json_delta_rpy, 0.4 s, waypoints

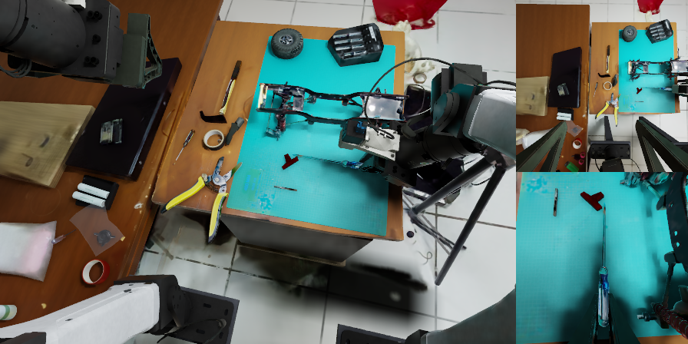R 325 -102 15, 5 53 -85, 100 -3 4, 14. L 271 238 301, 46 2 -89, 2 -100 -1, 92. Camera 62 -2 559, 36 17 -92, 21 -97 -10

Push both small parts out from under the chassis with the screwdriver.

{"right": {"position": {"x": -7.6, "y": -0.2, "z": 16.1}, "rotation": {"roll": 3.9, "pitch": 2.8, "yaw": -2.7}, "grip": 0.00}, "left": {"position": {"x": 0.0, "y": -0.1, "z": 0.1}}}
